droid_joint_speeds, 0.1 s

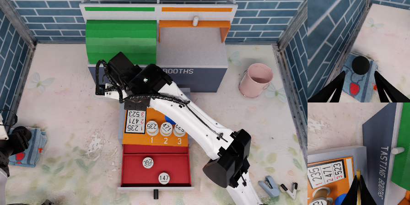R joints 49 130 137 -73 11 -42, 368 68 196, 41 18 -90, 91 -6 40, 7. L joints 42 67 32 -13 15 16, 261 481 99, 66 24 -71, 35 -94 0, 66. Camera 2 -4 867, 45 1 -89, 1 -100 -1

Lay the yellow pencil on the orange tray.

[0.00, 0.00, -0.01, 0.00, 0.01, 0.00, 1.00, 0.00, 0.00, 0.00, 0.00, 0.00, 0.00, 0.29]
